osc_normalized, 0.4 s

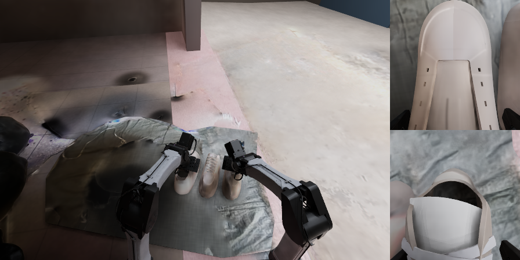R 410 -171 103, 49 -17 -85, -31 -95 1, 87. L 427 80 102, 35 -11 -93, -31 -95 -1, 93. Camera -48 53 856, 69 -3 -72, -4 -100 0

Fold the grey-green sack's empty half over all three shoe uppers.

[-0.141, 0.037, 0.215, -0.002, 0.004, 0.000, -0.86, -0.149, 0.054, 0.367, 0.005, 0.004, 0.000, -1.00]
